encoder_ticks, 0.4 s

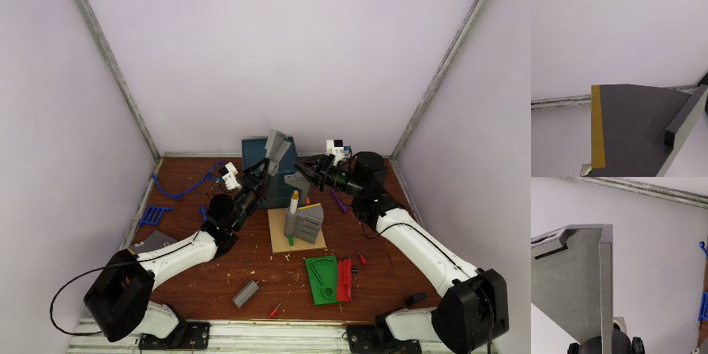R joints 20 79 65 10 -38 75, 376 -53 359, 52 85 -6, 14 -15 -98, 20. L joints -40 83 48 53 -8 -90, 367 40 354, 82 -49 30, -23 20 95, 42. Camera -110 35 874, 64 1 -77, 2 -100 0
2272,2949,2785,2160,1615,2905,20,1592,2995,2597,2656,1962,1023,42

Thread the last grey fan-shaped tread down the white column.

2270,2934,2786,2148,1611,2903,20,1592,2995,2597,2656,1962,1023,0
